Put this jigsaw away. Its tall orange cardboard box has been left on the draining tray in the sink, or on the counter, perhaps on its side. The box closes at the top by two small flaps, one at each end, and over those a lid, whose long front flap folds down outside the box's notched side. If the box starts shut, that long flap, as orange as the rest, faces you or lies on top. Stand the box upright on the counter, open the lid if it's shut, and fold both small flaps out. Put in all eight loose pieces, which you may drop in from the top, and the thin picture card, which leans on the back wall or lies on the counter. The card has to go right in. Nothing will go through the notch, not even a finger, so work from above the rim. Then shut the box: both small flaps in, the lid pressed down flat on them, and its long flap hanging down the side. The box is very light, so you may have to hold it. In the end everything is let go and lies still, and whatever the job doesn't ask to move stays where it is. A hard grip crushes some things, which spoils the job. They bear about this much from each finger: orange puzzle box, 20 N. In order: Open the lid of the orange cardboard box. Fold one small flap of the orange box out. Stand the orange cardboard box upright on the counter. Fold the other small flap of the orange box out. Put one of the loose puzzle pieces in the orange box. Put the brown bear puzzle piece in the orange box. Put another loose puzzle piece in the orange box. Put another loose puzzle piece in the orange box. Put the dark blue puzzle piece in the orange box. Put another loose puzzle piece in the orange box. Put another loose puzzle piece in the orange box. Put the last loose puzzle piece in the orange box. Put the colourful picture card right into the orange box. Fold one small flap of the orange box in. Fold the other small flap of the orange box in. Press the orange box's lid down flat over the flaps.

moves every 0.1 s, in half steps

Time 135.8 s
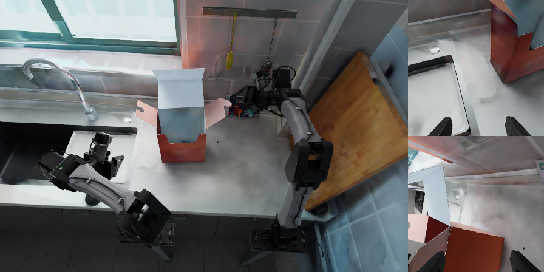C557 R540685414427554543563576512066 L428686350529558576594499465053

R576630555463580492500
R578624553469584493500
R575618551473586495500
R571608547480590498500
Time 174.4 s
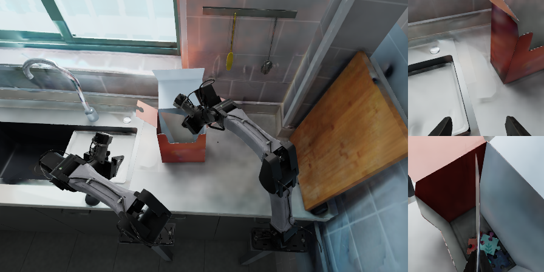C557 R485693389437573525547510587003 L428686350529558576594499465053

R507516493501498490500
R507514491499498492500
R505512489497500494500
R503510492
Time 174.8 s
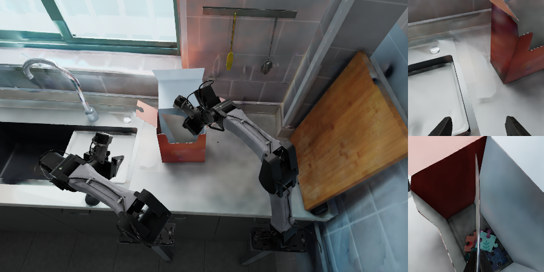C557 R486694388440575526547508588003 L428686350529558576594499465053

R502506496
hold
R500496500
R500496500
R500496500
R500496500
R500496500
R500496500
R500496500
R500496500
R500496500
R500496500
hold
R500496500
hold
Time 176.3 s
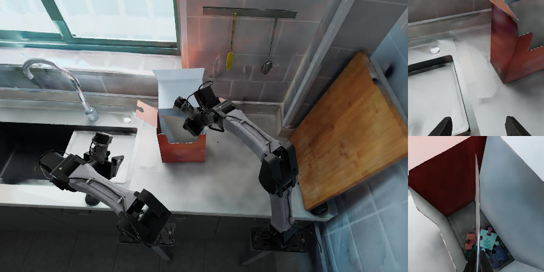C557 R486695388440576525547508588003 L428686350529558576594499465053

R500496500500500500514 L504498518508504503460
R500496500500500500511 L509496535515508505460
R499494510500500500506 L518492565527516505472
R498492522 L527486588539520504492
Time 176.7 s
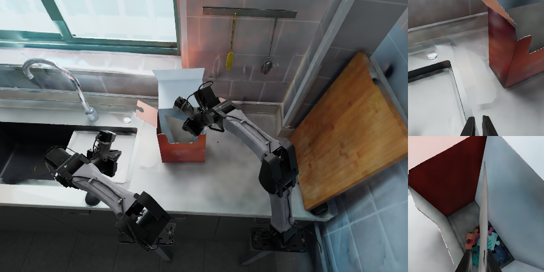C557 R486695388440576525547508588014 L430687355533555577592502460006

R495486533 L528478600544522500500
R494490543 L524470604548520495500
R498498536 L520462601547520491500
R505502530 L520462599545520486500
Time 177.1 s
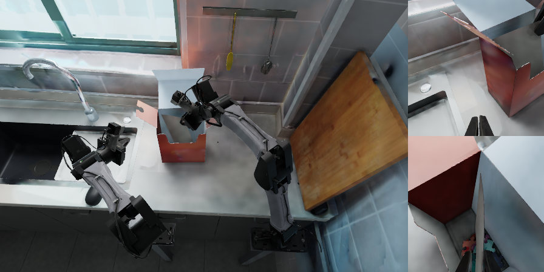C557 R483691392439575526547507588014 L435687367542542581587506451003

R508494519 L519466591538520482500
R507484513 L520466584536520480500
R508464495 L519464574534520481500
R508450479 L521464566532520481500
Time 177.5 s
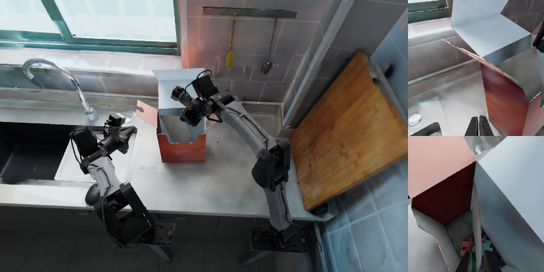C557 R484686393440575527548508587014 L439685381554523581583502444003

R513460465506488495500 L519464554530520483500
R514470456515482492500 L520466544527522485500
R541474424529470485500 L517470528523518490500
R560460394542458482500 L516474519520516494500
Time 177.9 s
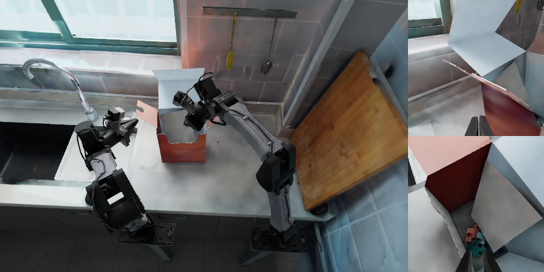C557 R489687384444580522542504591014 L441683387562511577578500437003

R581456387553456483500 L513480509516510498500
R591456403557456486500 L511486505512508501500
R601486424553464489500 L508494503508504501500
R607512439549470487500 L506500503506502501500
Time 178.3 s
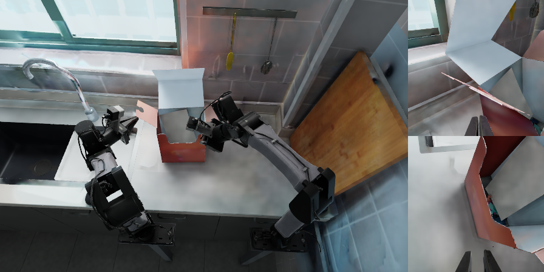C557 R505685362445580524521485597014 L442680388565507576576502435003

R610536475546484497500 L506504503
R615540507547498507500 L504506504
R590518559549514527500 L502504504
R560490595551520545500
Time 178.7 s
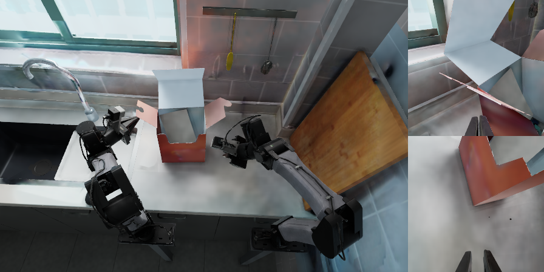C557 R526697359447576537526473593014 L442681388565506575575503434003

R522450626548520562500
R504424638545518572500
R485402632538508581500
R478400623531500585500
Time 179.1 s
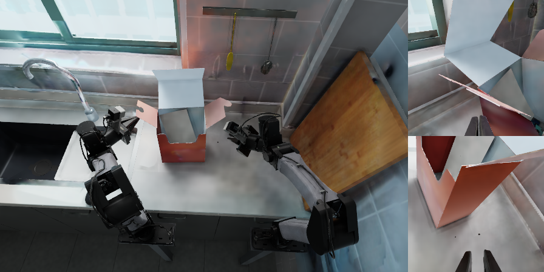C557 R530693378434551555547471584014 L442681388565506575575504434003

R469410593520488582500
R465412570516478577500
R466424540512474563500
R472434523511474549500
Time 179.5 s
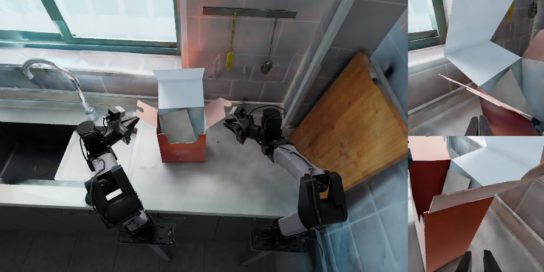C557 R526688389420528553551485585014 L442681388565506575575504434003

R483442512511480533500
R493454507512488521500
R499464506511494513500
R503472508509496507500
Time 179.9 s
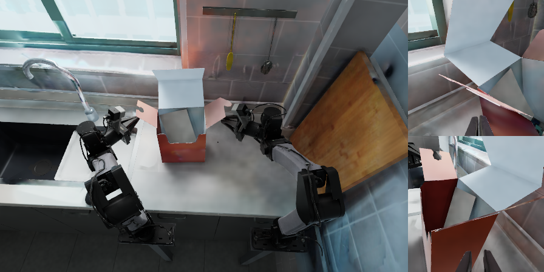C557 R523683389414517547546490588014 L442681388565506575575504434003

R505480510509498505500
R505482510508498503500
R505486510506500503500
R503488508
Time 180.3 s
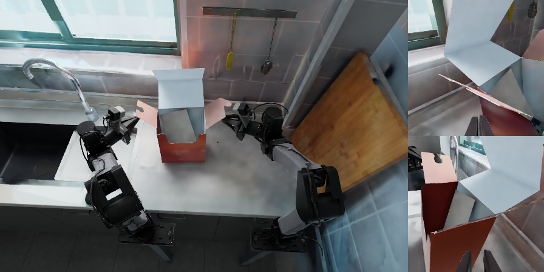C557 R524682389413514547546489588014 L442681388565506575575504434003

R501490506
R501492506
R500496504
hold
